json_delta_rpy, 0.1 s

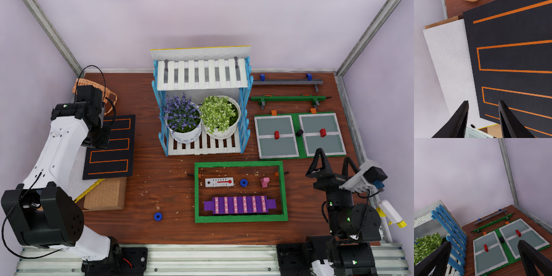R 234 -324 262, 99 -13 -1, -12 -91 -40, 93. L 346 383 141, 12 37 -92, -6 -93 -38, 43. Camera 9 11 875, 42 0 -91, -2 -100 -1

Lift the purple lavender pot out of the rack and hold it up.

{"left": {"position": {"x": -1.8, "y": -10.8, "z": 5.8}, "rotation": {"roll": -1.0, "pitch": -1.4, "yaw": -2.2}, "grip": 0.47}}
